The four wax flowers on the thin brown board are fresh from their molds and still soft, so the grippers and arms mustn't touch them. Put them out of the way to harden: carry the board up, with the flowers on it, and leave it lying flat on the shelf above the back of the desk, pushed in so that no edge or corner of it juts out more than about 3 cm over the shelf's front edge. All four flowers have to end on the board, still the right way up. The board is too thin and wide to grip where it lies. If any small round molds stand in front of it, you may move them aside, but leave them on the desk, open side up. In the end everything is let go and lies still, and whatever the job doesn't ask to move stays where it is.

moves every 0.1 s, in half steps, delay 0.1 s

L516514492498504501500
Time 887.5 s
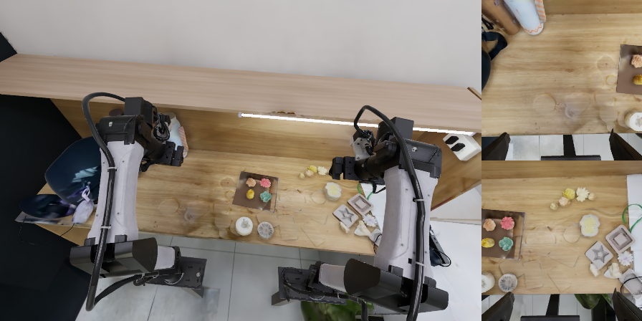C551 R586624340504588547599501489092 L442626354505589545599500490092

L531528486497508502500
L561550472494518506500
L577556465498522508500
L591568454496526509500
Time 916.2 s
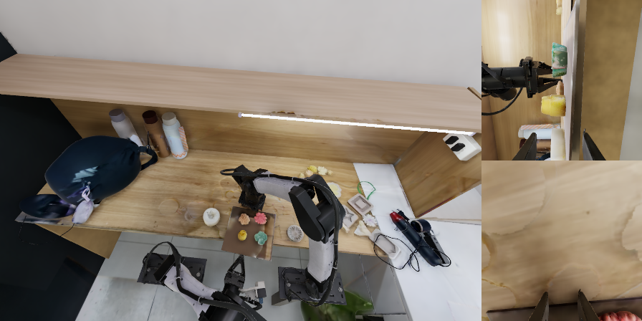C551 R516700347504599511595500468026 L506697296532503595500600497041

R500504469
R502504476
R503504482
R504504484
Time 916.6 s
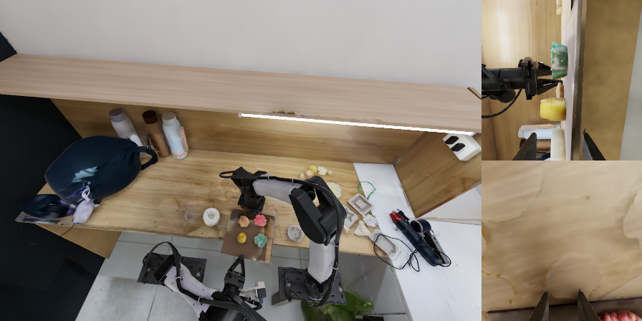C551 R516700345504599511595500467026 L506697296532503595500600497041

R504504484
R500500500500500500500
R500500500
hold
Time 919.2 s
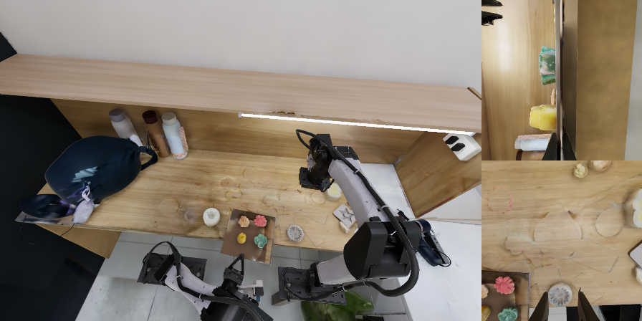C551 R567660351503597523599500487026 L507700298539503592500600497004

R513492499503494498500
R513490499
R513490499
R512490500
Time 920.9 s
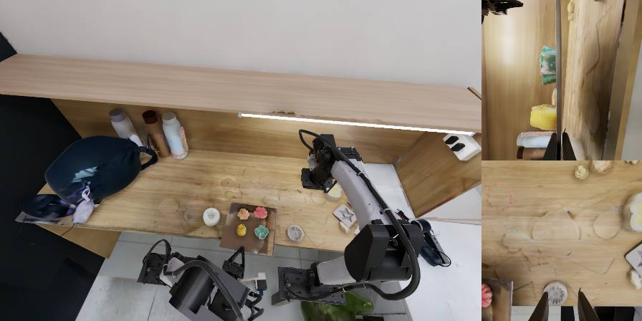C551 R568659350502597524600500491026 L507681300537507593506599490004

L504460507512506516497
L507480503513506513497
L505490501512506512497
L507490500510506508497
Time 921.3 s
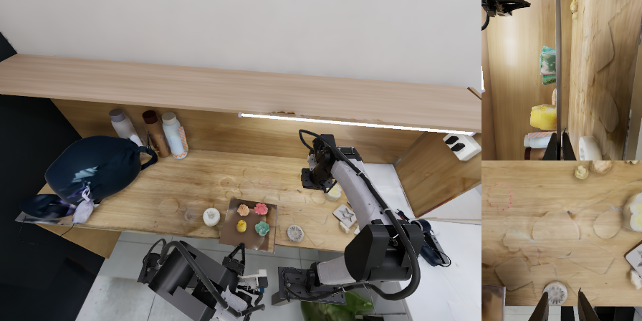C551 R568659350502597524600500491026 L506676301537508593502600491004

L507492500509506506497
L507492500509506504497
L507492500507506500497
L505496501504504500497
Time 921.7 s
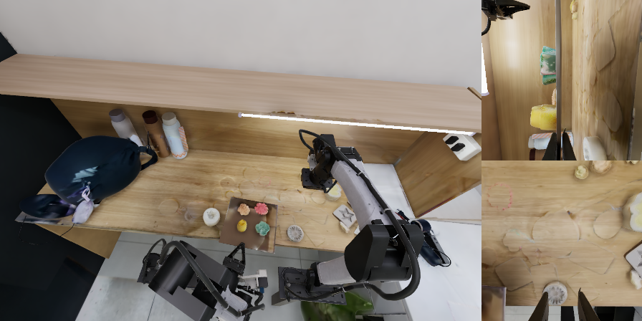C551 R568659350502597524600500491026 L507675301538507592499600493004

L504500500
hold
hold
hold
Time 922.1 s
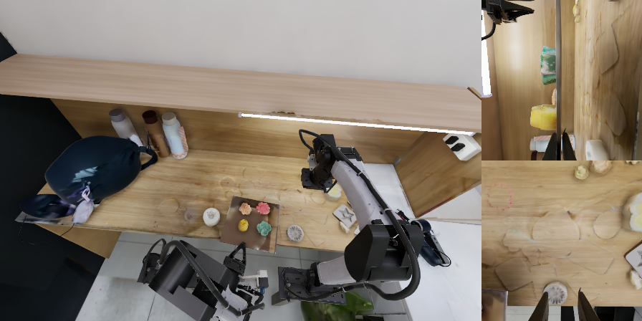C551 R568659350502597524600500491026 L507674301539505592499600495004

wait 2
L499484503
L499466505
L500430507
L499398510
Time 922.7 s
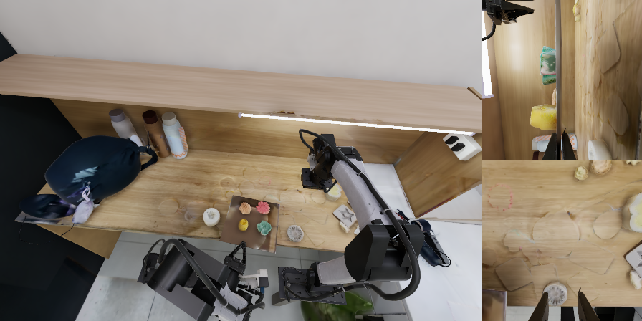C551 R568659350502597524600500491026 L507672302539505592498600495004

L503380512
L509372511
L512374509
L511380507504504507497
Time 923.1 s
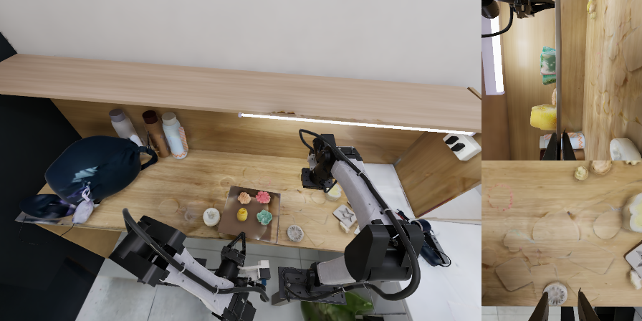C551 R568659350502597524600500491026 L506658304538507592501600493004

L510386508506504510497
L506386510507504512497
L506380513510502513497
L502376515512502516497
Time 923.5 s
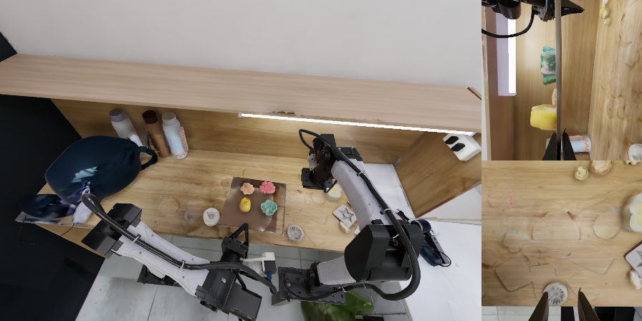C551 R568659350502597524600500491026 L508642305539508592505599490004

L500360516512502516497
L496344521511502519497
L493330523512502520497
L493326523511504522497
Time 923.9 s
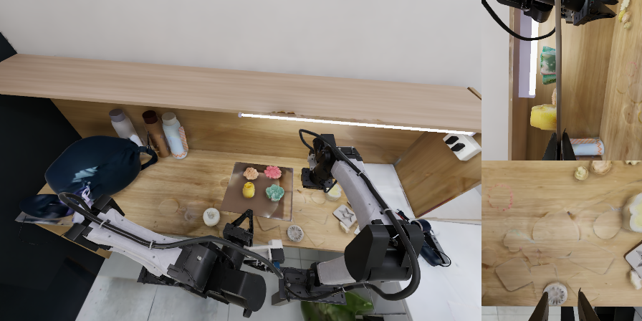C551 R568659350502597524600500491026 L509620308538505592507599491004

L495328522508506521497
L499330522504506514497
L504340537503506510497
L512356554501506506497
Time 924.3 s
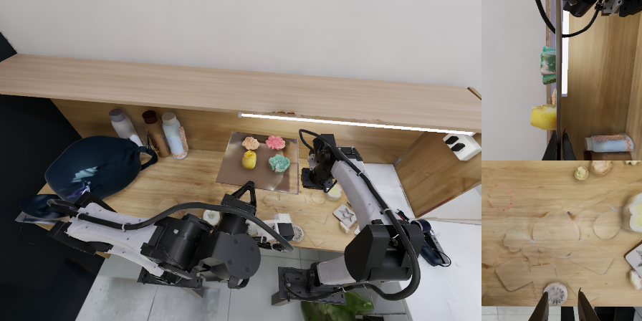C551 R568659350502597524600500491026 L508593313535504594501600495004

L517398581504508507497
L522430597504510502497
L528470612506514506497
L539488617507518503497
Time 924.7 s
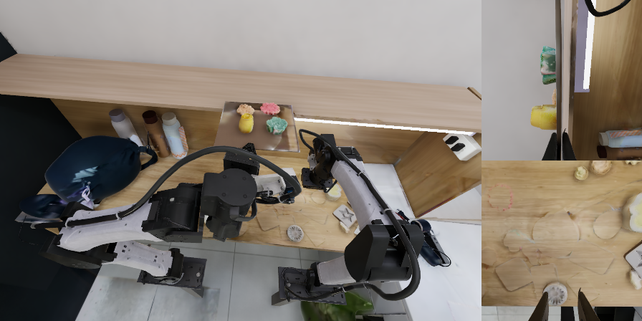C551 R568659350502597524600500491026 L507580330525504597500600496004

L543500621507520500497
L549514622507522503497
L555520609505524504497
L554514593504524502497
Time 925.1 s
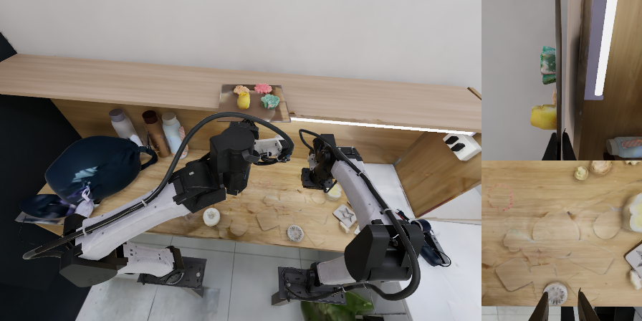C551 R568659350502597524600500491026 L507581352519502598501600498004

L546502561504524500497
L537490541507522496497
L531484516505520497497
L528484504504518500497
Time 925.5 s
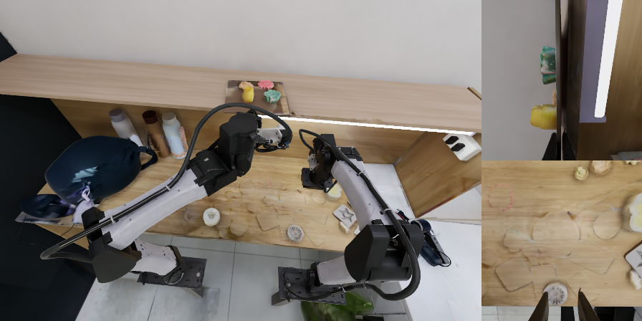C551 R568659350502597524600500491026 L511585367520502598500600498004

L525482494504518500497
L525482492504518500497
L525482492504518500497
L525482492504516500497
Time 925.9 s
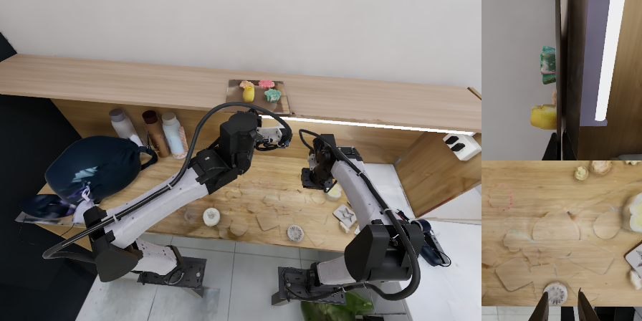C551 R568659350502597524600500491026 L511586368521502598500600498004

L524482493503516498497
L516482492503512498497
L510484494502508496497
L501484495
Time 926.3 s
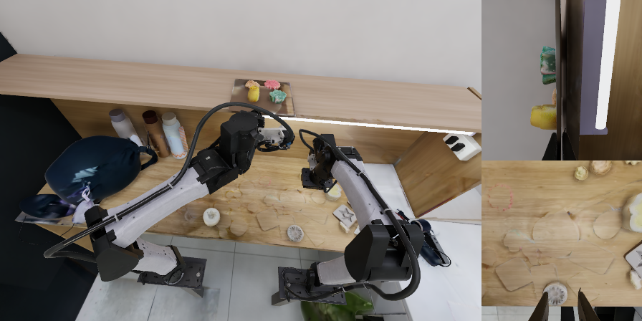C551 R568659350502597524600500491026 L514585368527501596499600499004

L498486497
L493486497
L493490497
L493494497
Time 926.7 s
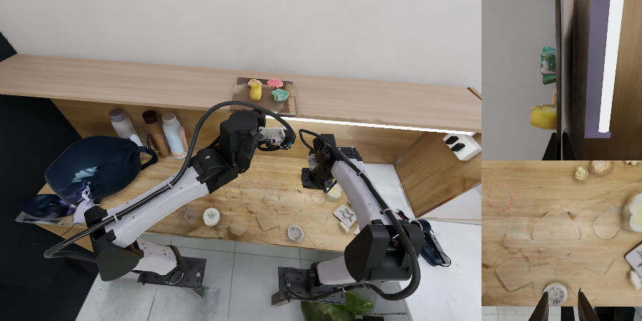C551 R568659350502597524600500491026 L515584367529500596499600500004

L495498499
L495498499
L495498499
L495498499
L495498499
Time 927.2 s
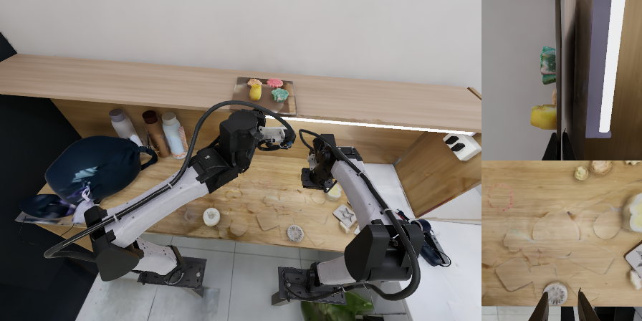C551 R568659350502597524600500491026 L515584367529500596500600500004

L495498499
L497498499
hold
hold
